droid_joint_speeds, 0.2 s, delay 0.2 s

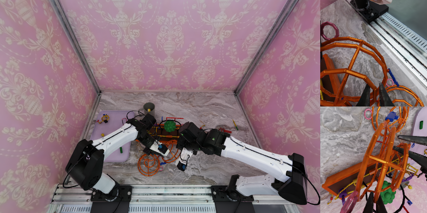R joints 58 74 62 -46 3 -109, 187 -37 184, 33 40 -86, 20 86 47, 5. L joints -34 87 59 -54 48 92, 156 46 147, -35 -66 -67, -80 58 -15, 14. Camera -120 58 882, 63 0 -78, 0 -100 0

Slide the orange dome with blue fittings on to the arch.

[-0.01, 0.01, 0.03, 0.00, 0.00, -0.01, 1.00, 0.26, 0.00, 0.25, -0.56, 0.03, 0.40, 0.86]
